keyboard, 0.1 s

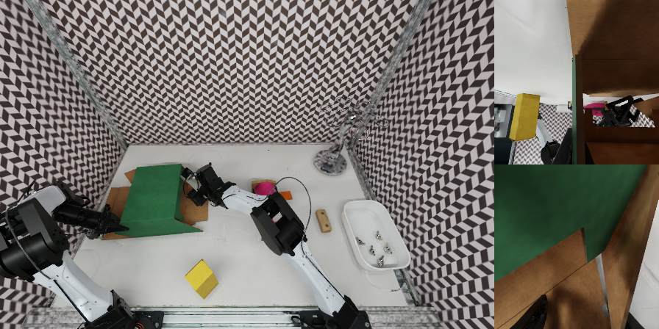R -229 774 494, -67 62 40, 51 0 86, 59. L -424 714 307, 74 67 3, -7 2 100, 4. Camera 797, -1 77 64, 100 1 0

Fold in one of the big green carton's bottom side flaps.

R> a6 r5 s2 L> x4
